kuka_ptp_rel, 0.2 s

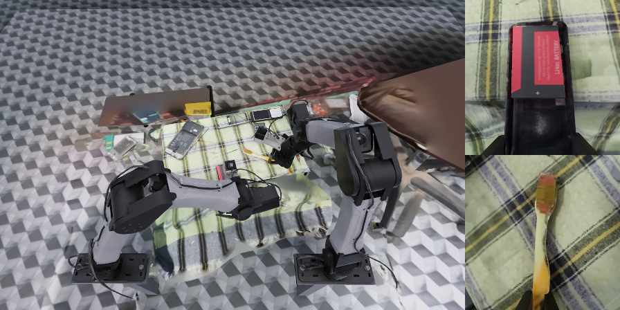R joints 12 107 63 -31 -25 -51, 346 -160 21, 13 47 -88, 92 -39 -8, 11. L joints -72 122 81 -48 -38 -82, 223 -20 18, 59 19 -78, 21 -97 -8, 53. Camera -156 -50 846, 53 2 -85, 1 -100 -2

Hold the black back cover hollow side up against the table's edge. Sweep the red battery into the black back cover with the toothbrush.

R: PTP_REL {A1 -0.25, A2 1.07, A3 0.14, A4 1.61, A5 0.35, A6 1.09}
R: GRIP(0.0)
L: PTP_REL {A1 3.07, A2 -0.03, A3 -0.08, A4 2.36, A5 0.48, A6 3.51}
L: GRIP(37.5)
